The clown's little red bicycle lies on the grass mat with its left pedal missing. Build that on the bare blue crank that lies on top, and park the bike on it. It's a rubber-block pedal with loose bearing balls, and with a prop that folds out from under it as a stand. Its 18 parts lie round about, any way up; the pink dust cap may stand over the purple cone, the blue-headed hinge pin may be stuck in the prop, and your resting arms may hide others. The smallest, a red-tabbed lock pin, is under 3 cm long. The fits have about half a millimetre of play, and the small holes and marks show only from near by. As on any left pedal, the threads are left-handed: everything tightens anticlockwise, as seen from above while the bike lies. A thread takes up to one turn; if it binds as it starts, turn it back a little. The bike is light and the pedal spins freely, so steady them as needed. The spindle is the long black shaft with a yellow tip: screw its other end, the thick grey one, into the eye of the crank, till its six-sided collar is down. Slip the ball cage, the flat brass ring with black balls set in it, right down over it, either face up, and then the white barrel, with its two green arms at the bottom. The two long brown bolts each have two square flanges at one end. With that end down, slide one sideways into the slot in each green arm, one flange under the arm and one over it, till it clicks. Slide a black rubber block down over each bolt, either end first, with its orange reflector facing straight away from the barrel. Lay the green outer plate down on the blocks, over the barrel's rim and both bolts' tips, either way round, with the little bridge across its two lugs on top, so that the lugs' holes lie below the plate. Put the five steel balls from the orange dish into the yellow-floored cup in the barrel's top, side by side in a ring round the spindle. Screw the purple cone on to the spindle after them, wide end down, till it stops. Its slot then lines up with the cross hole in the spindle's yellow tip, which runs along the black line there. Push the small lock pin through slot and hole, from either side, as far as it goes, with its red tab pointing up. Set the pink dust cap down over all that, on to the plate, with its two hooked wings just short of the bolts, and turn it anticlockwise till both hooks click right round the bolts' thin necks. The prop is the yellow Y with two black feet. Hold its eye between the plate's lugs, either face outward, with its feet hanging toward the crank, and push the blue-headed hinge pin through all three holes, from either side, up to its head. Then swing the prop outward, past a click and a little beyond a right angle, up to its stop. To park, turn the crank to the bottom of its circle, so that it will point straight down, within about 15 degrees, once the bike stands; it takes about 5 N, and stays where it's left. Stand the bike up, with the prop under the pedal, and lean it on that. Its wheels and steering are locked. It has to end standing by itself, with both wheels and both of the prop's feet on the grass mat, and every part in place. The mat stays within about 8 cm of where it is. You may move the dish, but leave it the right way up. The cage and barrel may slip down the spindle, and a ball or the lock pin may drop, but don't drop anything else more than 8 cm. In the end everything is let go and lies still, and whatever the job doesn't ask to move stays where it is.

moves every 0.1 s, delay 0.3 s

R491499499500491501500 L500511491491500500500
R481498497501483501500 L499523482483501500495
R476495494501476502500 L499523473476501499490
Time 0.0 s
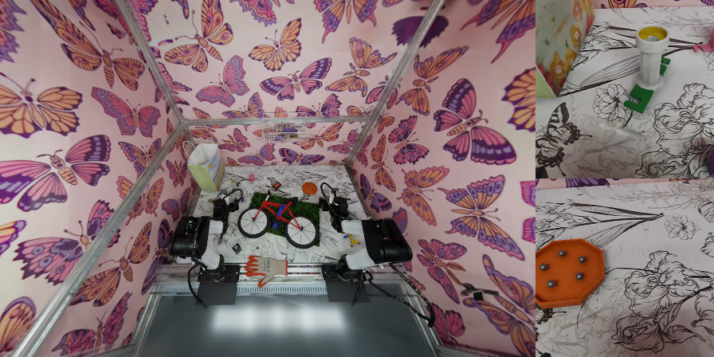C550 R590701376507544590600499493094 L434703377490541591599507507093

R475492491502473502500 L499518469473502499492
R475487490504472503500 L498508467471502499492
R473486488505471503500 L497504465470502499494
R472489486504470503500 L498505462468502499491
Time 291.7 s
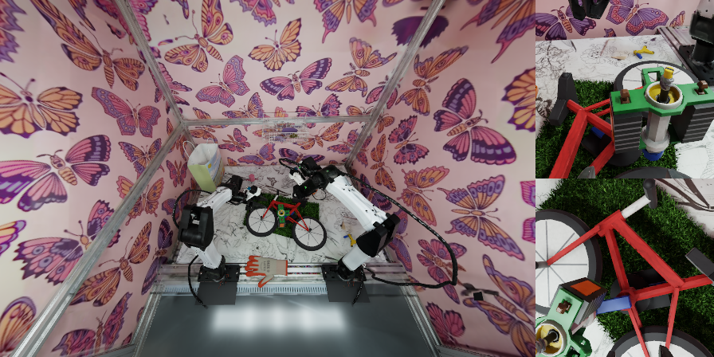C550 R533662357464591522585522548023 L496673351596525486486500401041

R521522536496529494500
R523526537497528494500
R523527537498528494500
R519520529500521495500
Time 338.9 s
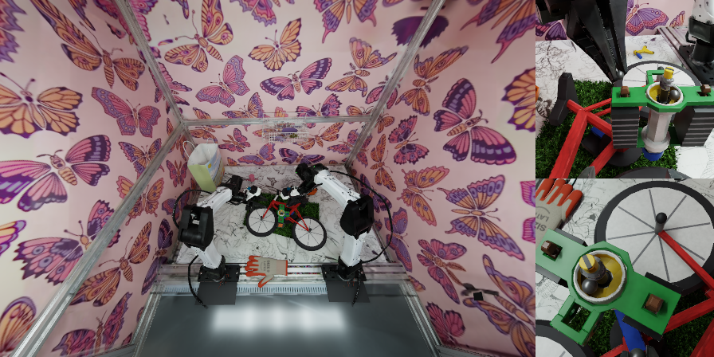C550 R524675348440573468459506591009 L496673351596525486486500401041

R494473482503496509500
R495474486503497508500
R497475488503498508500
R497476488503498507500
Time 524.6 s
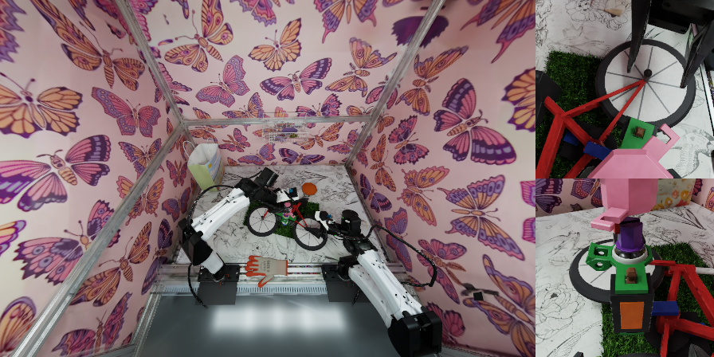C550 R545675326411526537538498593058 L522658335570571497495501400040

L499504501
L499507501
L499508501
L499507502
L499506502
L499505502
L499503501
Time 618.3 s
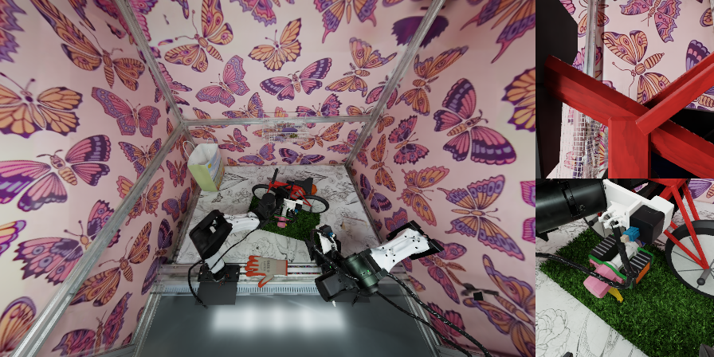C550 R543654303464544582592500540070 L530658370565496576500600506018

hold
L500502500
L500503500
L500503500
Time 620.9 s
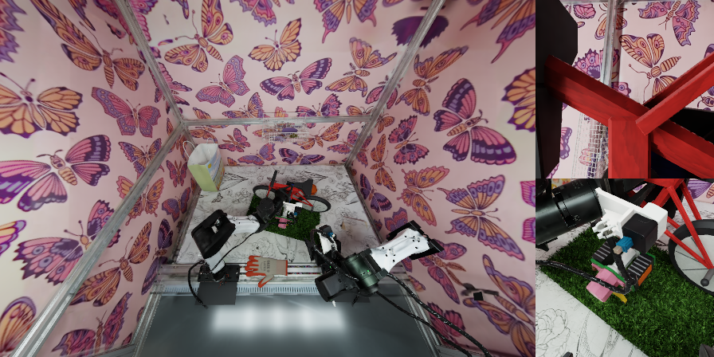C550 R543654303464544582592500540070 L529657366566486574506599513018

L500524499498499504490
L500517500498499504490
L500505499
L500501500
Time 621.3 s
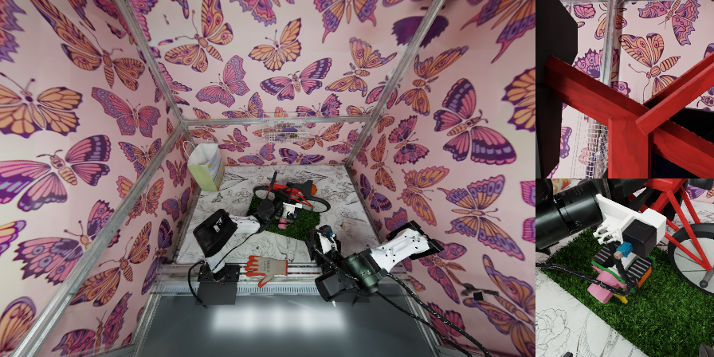C550 R543654303464544582592500540070 L529660366566487574505599514018

hold
hold
hold
hold
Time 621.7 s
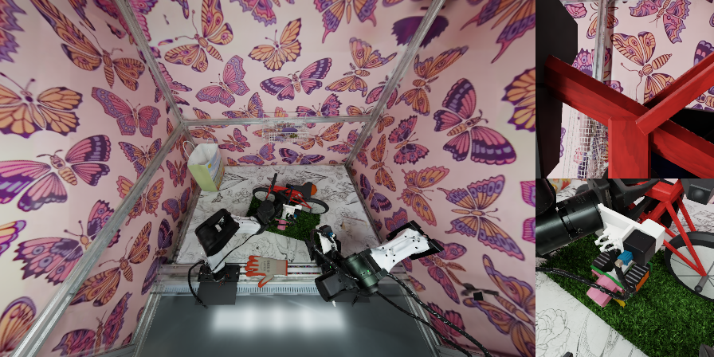C550 R543654303464544582592500540070 L529662366565488575503599513018

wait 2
L500501500500500500528
L500502500500500500528
L500502500500500501523
L502511501497500504500
L502511501497500504500
L501511501497500503500
L501511501497500503500
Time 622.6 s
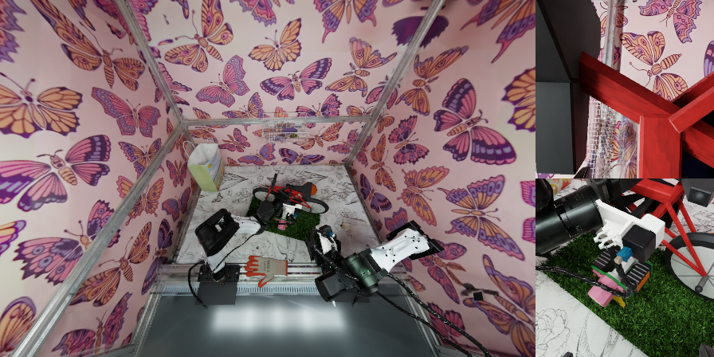C550 R543654303464544582592500540070 L529659366565484575506599516045

L501511501497500503500
L501510501497500503500
L501510501497500503500
L501510501497500503500
L501510500497500503500
L501510501497500503500
L501509501497500503500
L501509500497500503500
L501507500498500502500
L501505500
L500502500
hold
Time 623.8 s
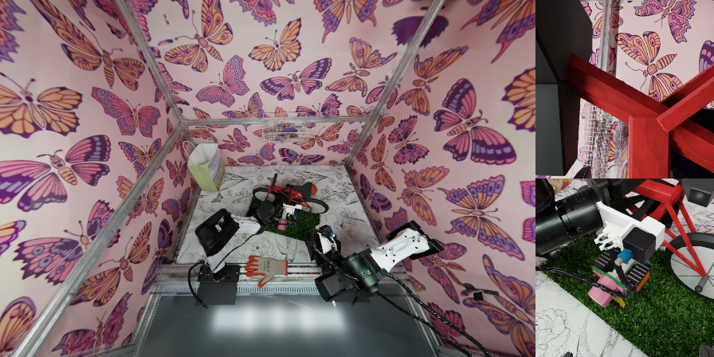C550 R543654303464544582592500540070 L529661366565486575504599514045

hold
hold
hold
L496500497
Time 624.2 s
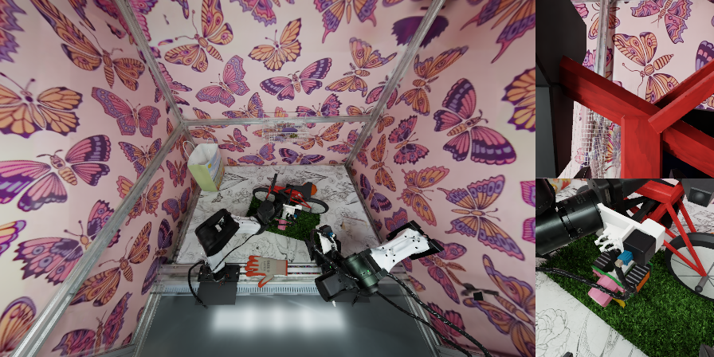C550 R543654303464544582592500540070 L529661366565487575503599514045

L493499494
L487501486
L481504479
L477503474
L476498474
L480493479501499499500
L483491483
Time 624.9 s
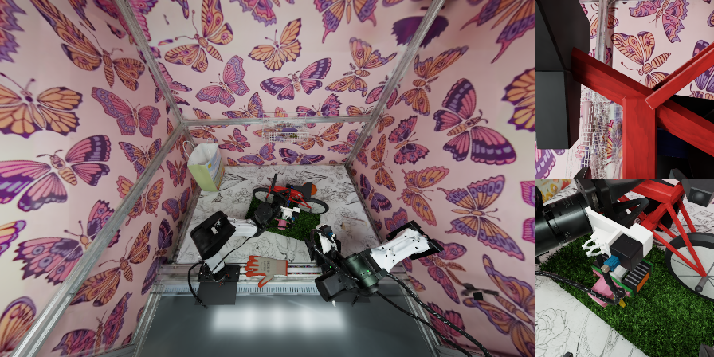C550 R543654303464544582592500540070 L525662362565489575502599513045

L486494486
L488500488
L490504490499500503500
L492506492499500503500
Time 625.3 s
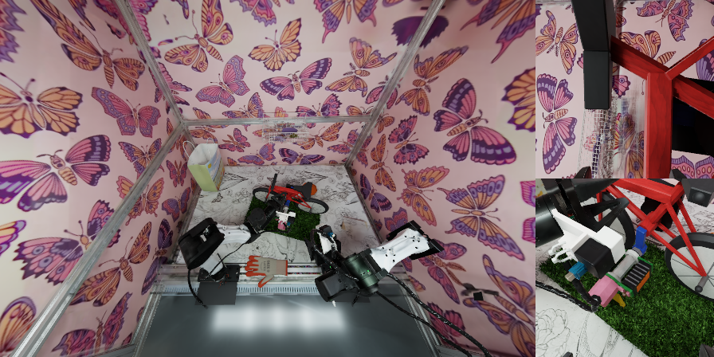C550 R543654303464544582592500540070 L520659355565486575505599514045

L492507492498500503500
L493507492498500503500
L493506492499500503500
L494506493499499503500
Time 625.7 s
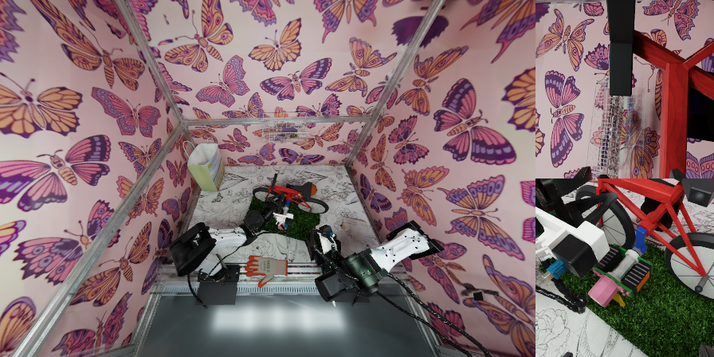C550 R543654303464544582592500540070 L517656352565485574506599515045

L495509496499499503500
L497510498499499503500
L498510499499499503500
L498510499499500503500
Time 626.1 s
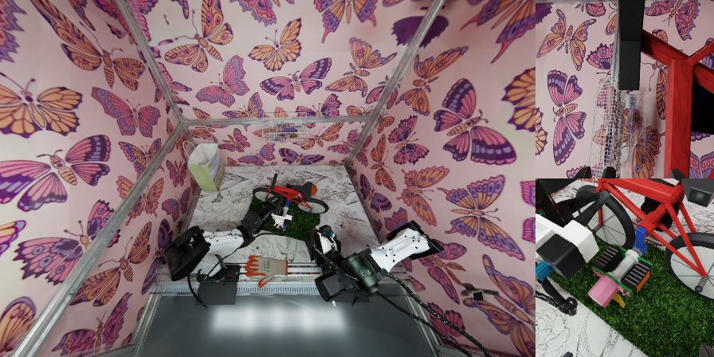C550 R543654303464544582592500540070 L515654350565485574506599515045

L498509499499500503500
L498509499499500503500
L499507499
L500504499
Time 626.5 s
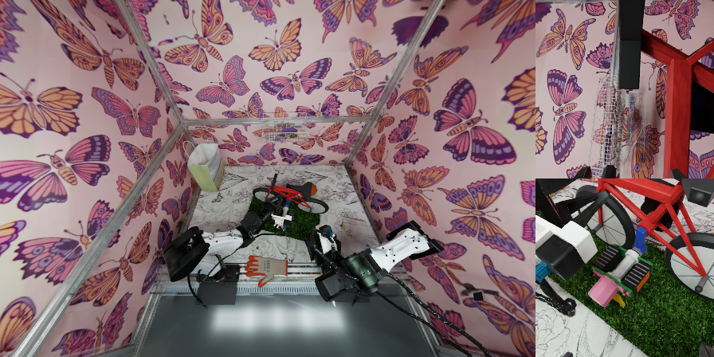C550 R543654303464544582592500540070 L515655349565485575506599514045

hold
hold
hold
hold
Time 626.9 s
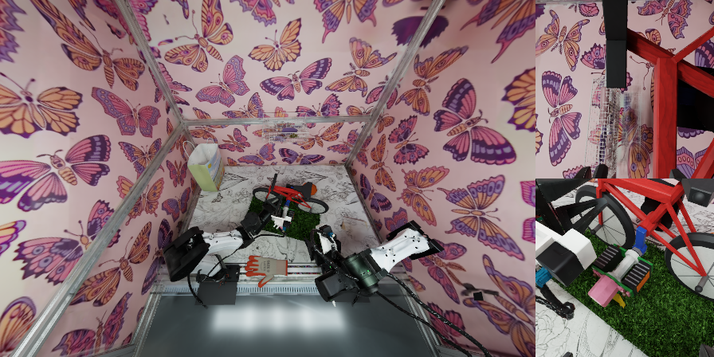C550 R543654303464544582592500540070 L514657349565487575504599513045

hold
hold
hold
hold
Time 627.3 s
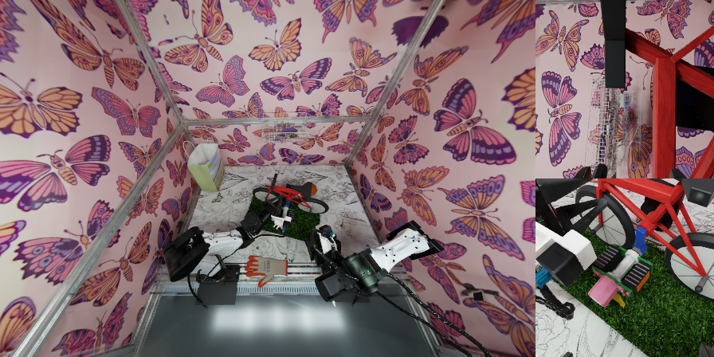C550 R543654303464544582592500540070 L514657349565488575503599513045

hold
hold
hold
hold
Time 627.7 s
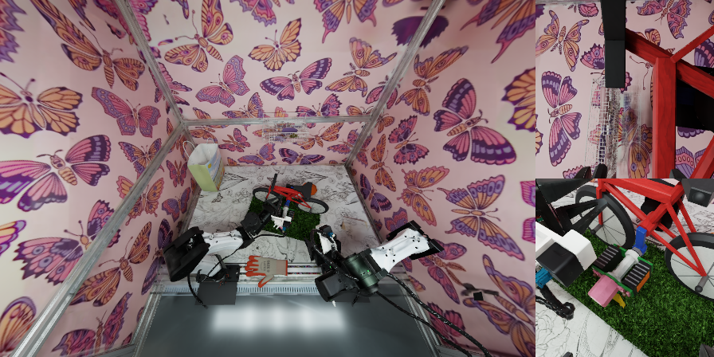C550 R543654303464544582592500540070 L514657349565488575503599513045

hold
hold
hold
hold
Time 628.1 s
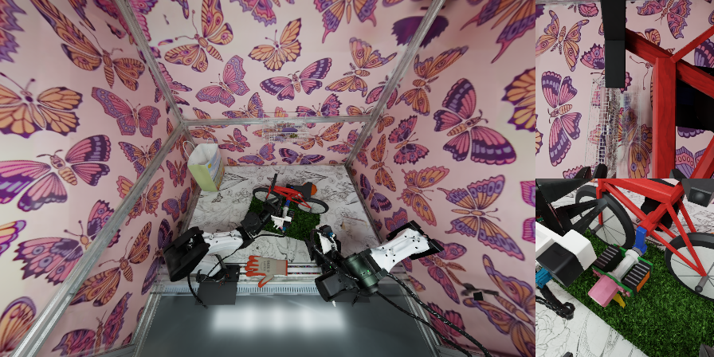C550 R543654303464544582592500540070 L514657349565488575503599513045

done
